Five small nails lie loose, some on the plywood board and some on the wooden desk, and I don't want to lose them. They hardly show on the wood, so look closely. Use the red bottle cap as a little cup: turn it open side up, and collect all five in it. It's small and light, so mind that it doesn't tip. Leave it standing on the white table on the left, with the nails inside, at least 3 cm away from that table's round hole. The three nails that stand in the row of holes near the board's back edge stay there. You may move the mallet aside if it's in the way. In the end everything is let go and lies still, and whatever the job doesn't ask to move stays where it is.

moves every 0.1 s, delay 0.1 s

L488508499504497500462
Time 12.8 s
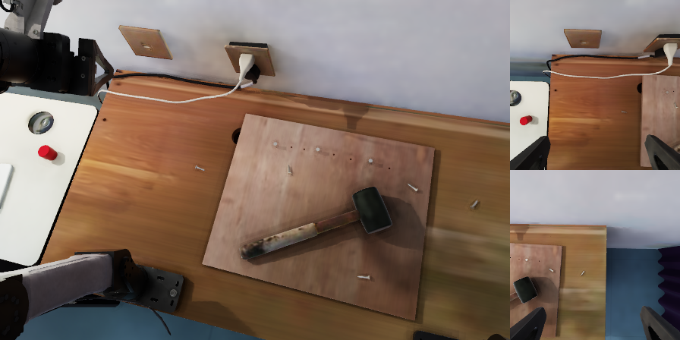C570 R601604288506587548598504481092 L428604327511588546598498481092

L475517498507494500462
L473515497509494500481
L472508500514495500500
L473506504517497500500
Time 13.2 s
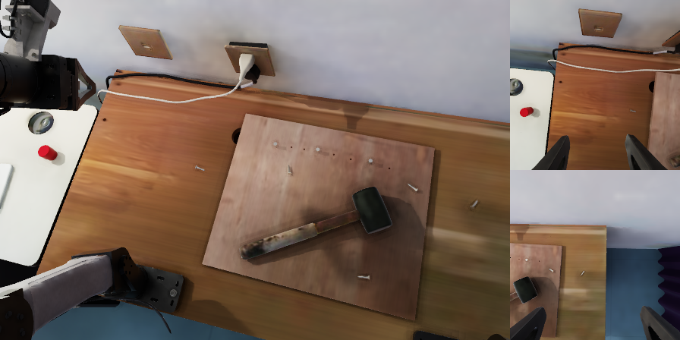C570 R601604288506587548598504481092 L420613325507589546599498489055

L468512504518496500500
L479505506515498501500
L480503508516499502500
L477504509517499502500
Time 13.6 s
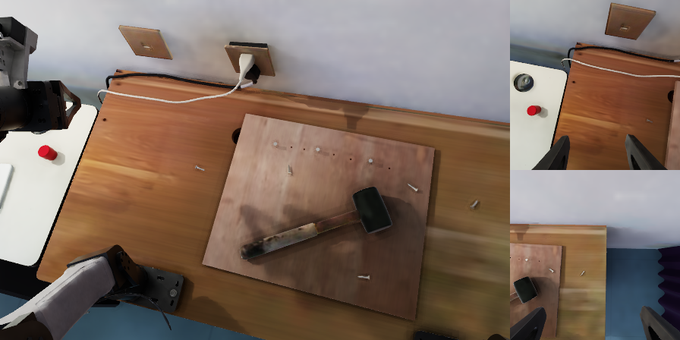C570 R601604288506587548598504481092 L411620323503584554600498497055

L468512505518496502500
L478504506515498502500
L480502508516500504500
L476502509518499505500
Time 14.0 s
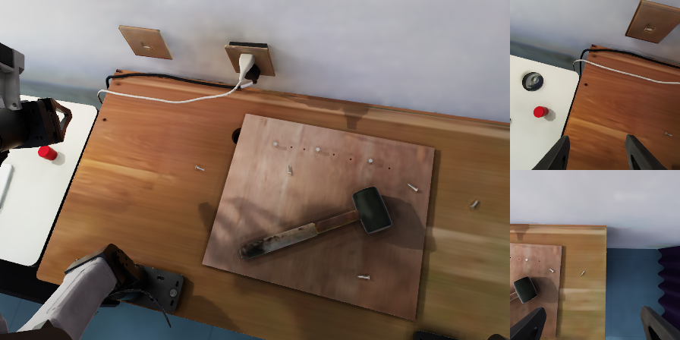C570 R601604288506587548598504481092 L402627322499579561600498504055

L468511505518496505500
L478504506515498504500
L478501509516500505500
L475501510518499507500
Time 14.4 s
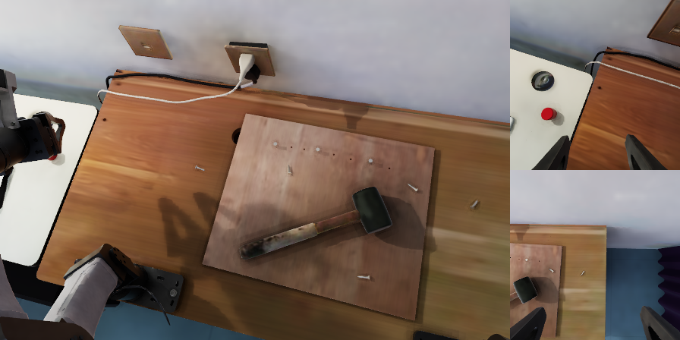C570 R601604288506587548598504481092 L394634321493573568599499511055

L471508506517497507500
L470511506517497507500
L468508508519497509500
L473503509517498509500
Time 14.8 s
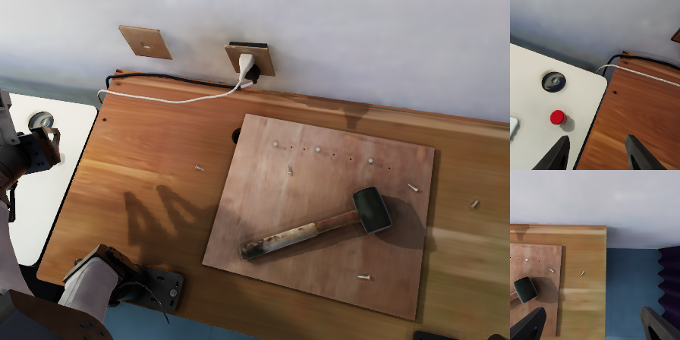C570 R601604288506587548598504481092 L385643320487566574598499519055

L474506509516498509500
L473506510517498509500
L471511507517496509500
L473511507516496509500
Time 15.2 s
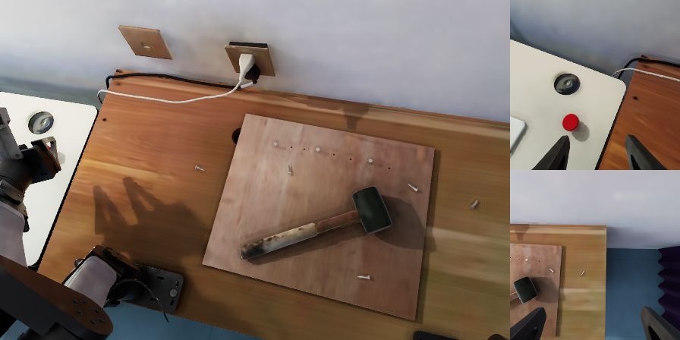C570 R601604288506587548598504481092 L378652320480558579597501524055

L475505508516496510500
L477499509516497510500
L481491509515498510500
L484489508514498509500
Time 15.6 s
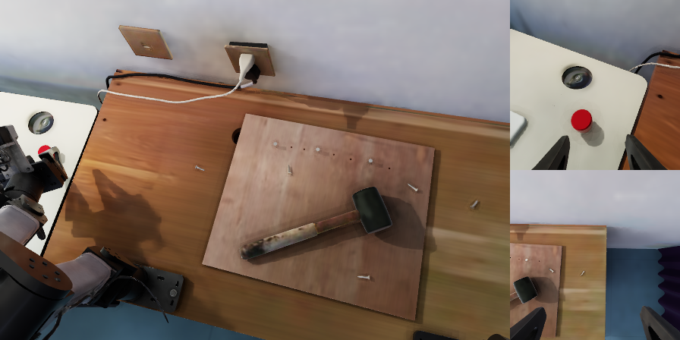C570 R601604288506587548598504481092 L372662319474552581595502530055

L487489508513498509500
L489493506511498507500
L491493504509499505500
L491490504509498505500
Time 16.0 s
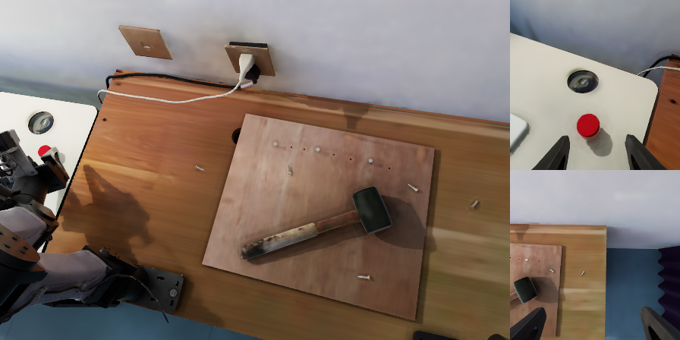C570 R601604288506587548598504481092 L370664320470546584595504532055

L493491504508498505500
L495496503507499504500
L495498502507498504500
L495497502507498504500
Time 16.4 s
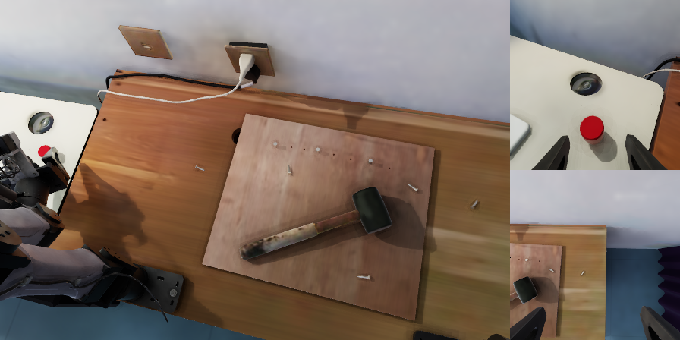C570 R601604288506587548598504481092 L368665321468542585594505533055

L495493502506498504500
L494488503506499504500
L494488502505499504500
L495491502504499503500
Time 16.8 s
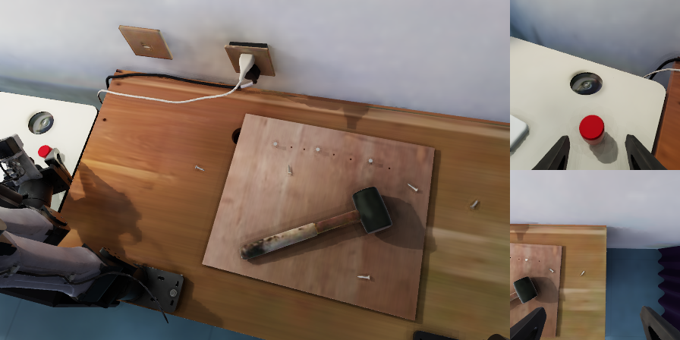C570 R601604288506587548598504481092 L368666321467539586594505534055

L496493501503499502500
L497494500
L497495500
L498497500
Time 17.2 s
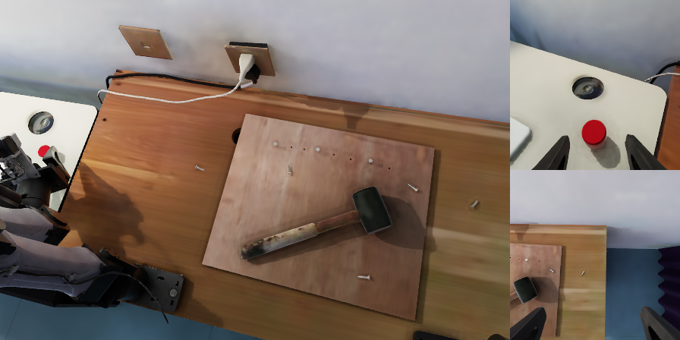C570 R601604288506587548598504481092 L368665321466537586594506534055

L499498500
hold
hold
hold
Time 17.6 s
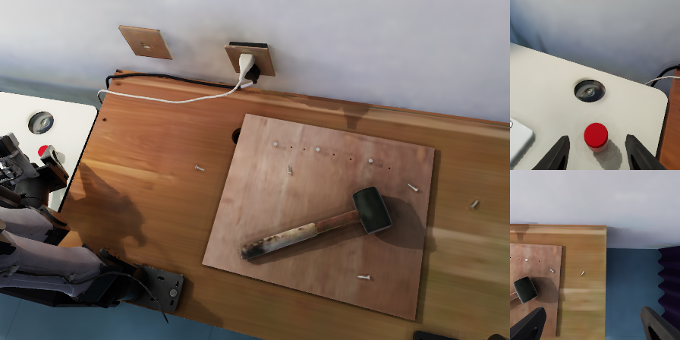C570 R601604288506587548598504481092 L367664321465536587594507535055

hold
L496513507497502496500
L492525516495504493500
L491522516495504493500
L494514514497504496500
L500510508498504497500
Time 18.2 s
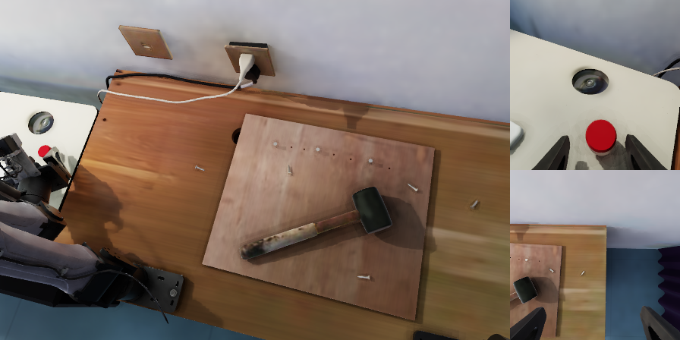C570 R601604288506587548598504481092 L364671323468542585594502534055

L503513506497504496500
L502510506498504497500
L502503507499504498500
L502502507500504499500
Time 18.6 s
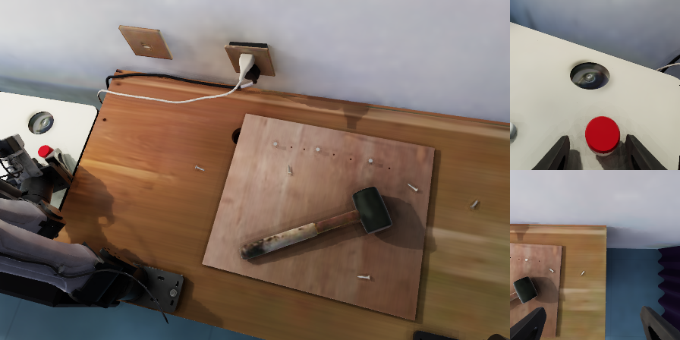C570 R601604288506587548598504481092 L364674323469544584594500534055

L502501507500504499500
L502501507500504499500
L502499507500504500500
L501499507500503500500
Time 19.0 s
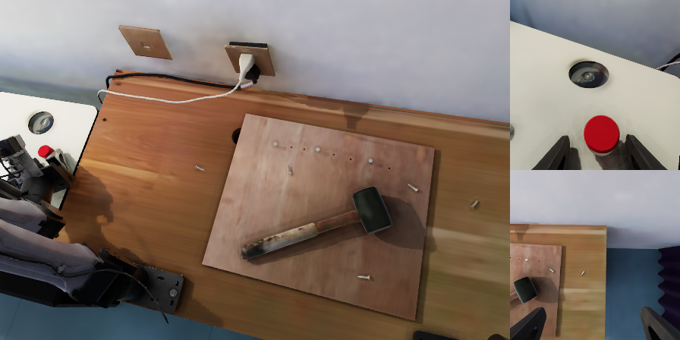C570 R601604288506587548598504481092 L365674324470544584594499534055

L502501505499503500465
L502502502499502499465
L503503501499502499482
L502502501499501500494
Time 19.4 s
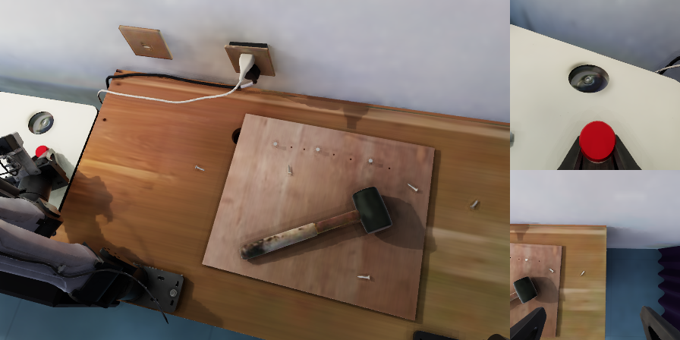C570 R601604288506587548598504481092 L364674325471544585595499532026

L501501501499501500494
L500500501500500501494
L500493500500500501504
L500486500
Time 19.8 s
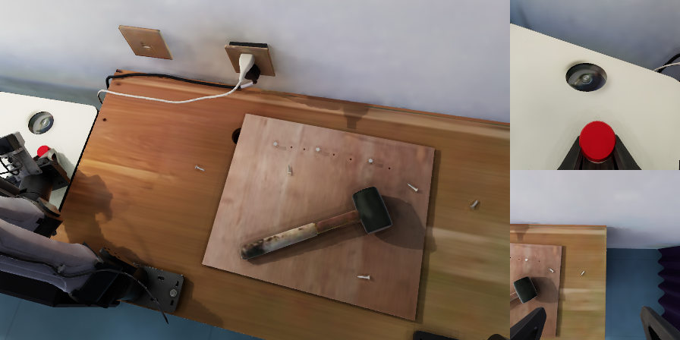C570 R601604288506587548598504481092 L365674325473545585595498532025

L506481499497499499500
L511476499494498499500
L515480497489496498500
L516490493484494495500
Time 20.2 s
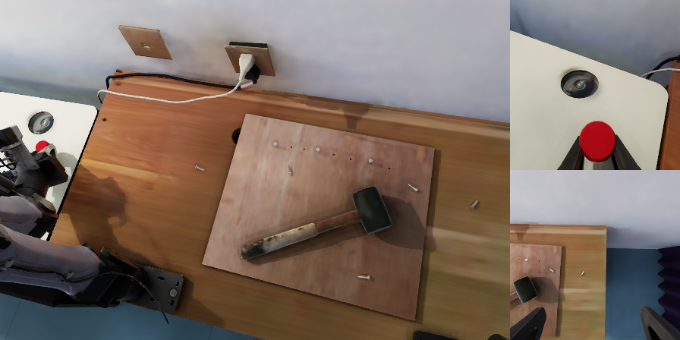C570 R601604288506587548598504481092 L368668326474546585596499529025

L517501489480491492500
L518506486477490491500
L521508483475488490500
L522506481474487490500
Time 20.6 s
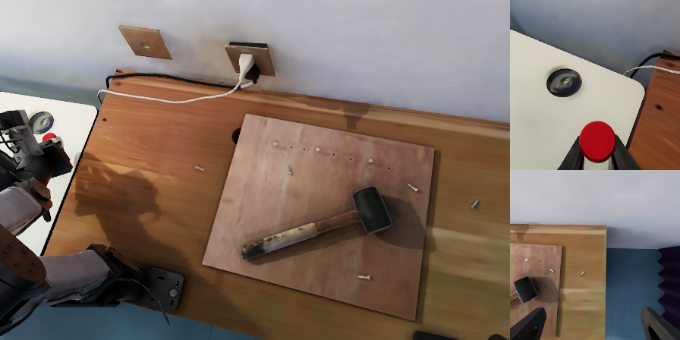C570 R601604288506587548598504481092 L376665327477560577596500529025

L523505480473486489500
L523504478472485489500
L523505477472484490500
L524504475472484490500
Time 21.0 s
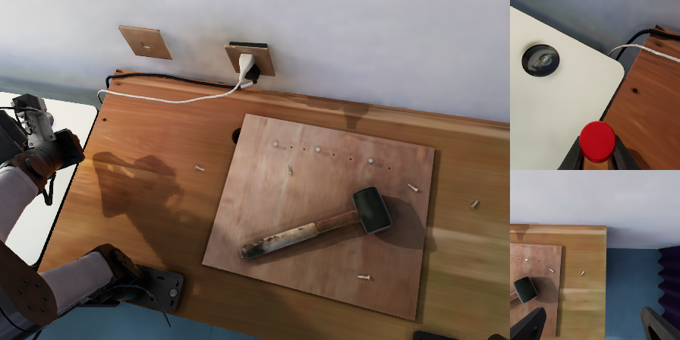C570 R601604288506587548598504481092 L386665327481578559595498532025

L524504474472484490500
L523505474472484490500
L524507474471484490500
L526507473471485490500
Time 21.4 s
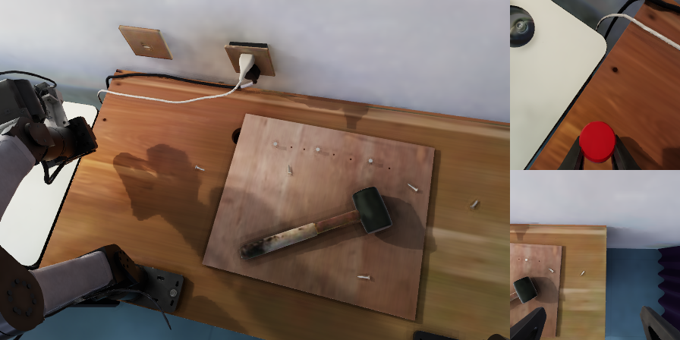C570 R601604288506587548598504481092 L396664325488592538592496539025

L526505474471485490500
L526504474472486490500
L526504474472486490500
L528503473472487490500
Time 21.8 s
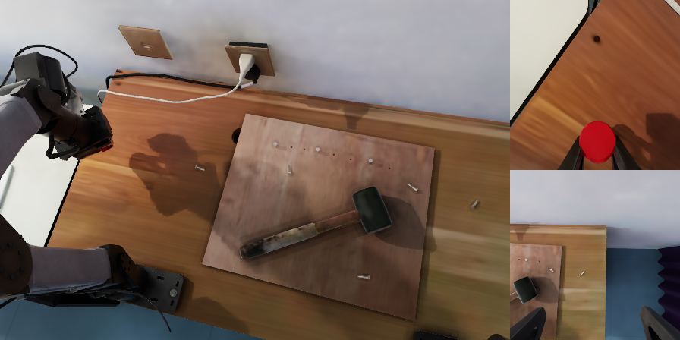C570 R601604288506587548598504481092 L405666324497599515589496546025

L530503474472487489500
L532502474472488488500
L533503474472488487500
L533503474472489486500
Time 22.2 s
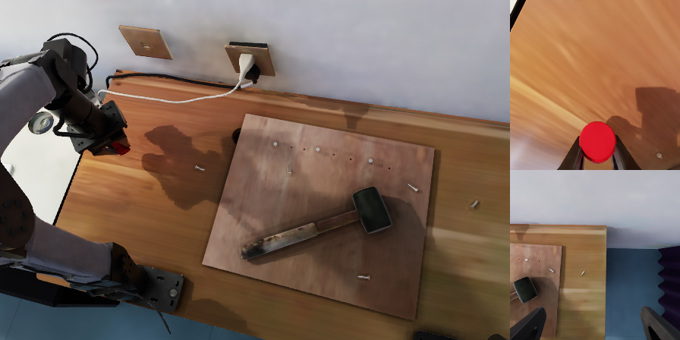C570 R601604288506587548598504481092 L414668322508599493585497553025

L524501475478490490500
L520502476481491492500
L517503477483492493500
L516505480483493493500
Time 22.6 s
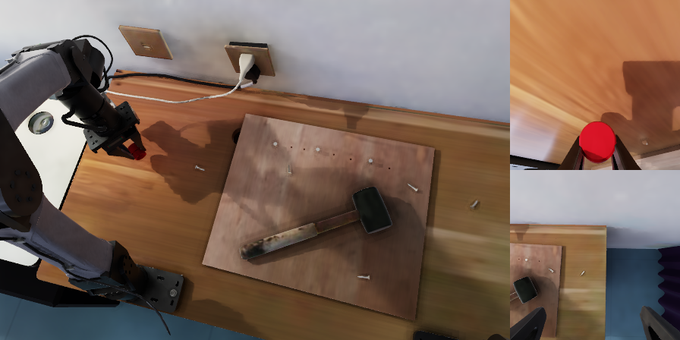C570 R601604288506587548598504481092 L422671320519596479582496558025

L515505481484494494500
L511501482486495496500
L507500483488496498500
L503501483490496500500
